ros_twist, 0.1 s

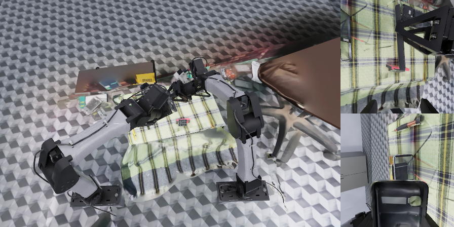R 416 -16 123, -1 83 -56, 8 -56 -83, 54. L 302 12 204, 49 -31 -81, 22 -86 47, 52. Camera -103 -17 950, 46 0 -89, -3 -100 -2

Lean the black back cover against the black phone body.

right_twist: {linear: {x: 0.006, y: 0.010, z: 0.060}, angular: {x: 0.12, y: -0.14, z: 0.00}}
right_gripper: {position: 0.039}
left_twist: {linear: {x: 0.033, y: -0.024, z: -0.050}, angular: {x: 0.00, y: 0.00, z: 0.00}}
left_gripper: {position: 0.052}
